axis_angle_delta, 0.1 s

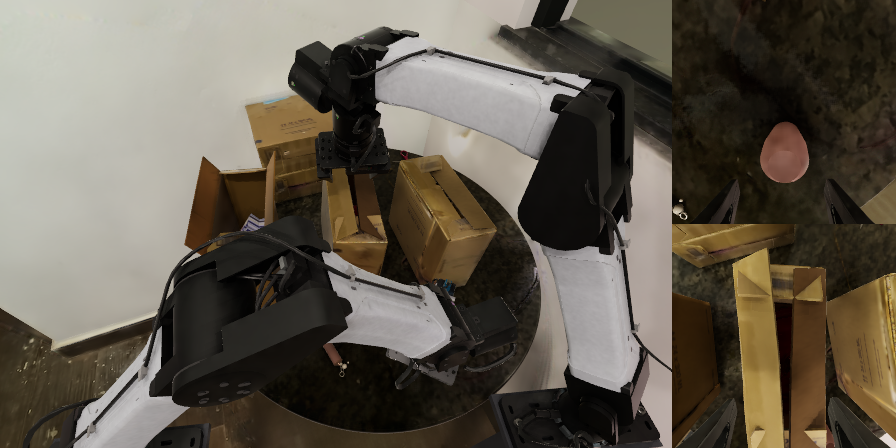R 384 -33 265, 34 -5 -94, -3 -100 4, 69. L 133 -131 64, 29 -13 -95, -50 -87 -4, 62. Camera -76 36 678, 64 -6 -76, -9 -100 0

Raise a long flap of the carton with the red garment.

right position: 2.9 -2.1 -0.8; rotation: -0.98 0.09 0.17 6.2; gripper: 7.0
left position: 1.4 -1.2 -1.4; rotation: -1.00 0.00 0.07 1.6; gripper: 6.2
